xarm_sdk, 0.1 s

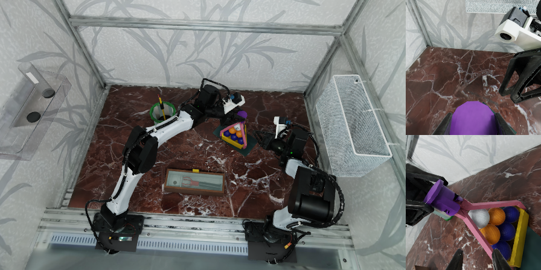R 380 -251 142, 68 68 -27, 37 -63 -68, 27. L 434 -174 195, 16 -93 -34, -99 -16 -1, 42. Camera -139 -43 972, 51 3 -86, 6 -100 0
right.set_servo_cartesian([380.1, -250.6, 142.3, -111.2, -43.0, -30.1])
right.set_gripper_position(255)
left.set_servo_cartesian([434.1, -174.3, 195.0, -178.3, -69.8, -82.3])
left.set_gripper_position(390)

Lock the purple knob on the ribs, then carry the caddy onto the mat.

right.set_servo_cartesian([380.1, -250.4, 142.3, -111.2, -43.0, -30.0])
right.set_gripper_position(261)
left.set_servo_cartesian([433.9, -171.4, 178.4, -183.1, -67.8, -76.8])
left.set_gripper_position(0)
